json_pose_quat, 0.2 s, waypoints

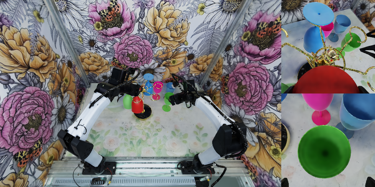R 410 -203 197, 57 25 -78, 43 -90 2, 92. L 372 75 344, 57 -55 -61, -54 -81 23, 74. Camera -128 50 878, 65 0 -76, 0 -100 0
{"right": {"position": [0.410, -0.203, 0.197], "rotation": [0.062, -0.921, -0.211, -0.322], "gripper": 0.092}, "left": {"position": [0.372, 0.075, 0.344], "rotation": [0.225, 0.871, -0.210, 0.382], "gripper": 0.074}}

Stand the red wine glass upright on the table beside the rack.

{"right": {"gripper": 0.093}, "left": {"position": [0.369, 0.077, 0.340], "rotation": [0.224, 0.875, -0.218, 0.368], "gripper": 0.034}}
